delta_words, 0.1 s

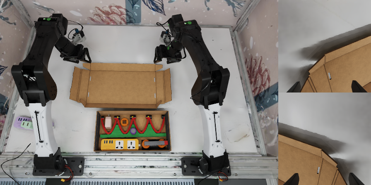R 128 775 485, -34 94 1, 93 33 17, 70. L -250 776 483, 36 93 -1, 91 -36 -21, 71. Camera 847, 2 92 38, 100 -2 0

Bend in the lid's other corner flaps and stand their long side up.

R left 4 down 1 near 2 ccw 2 tipleft 1 open 1 L down 1 tipaway 0 open 1
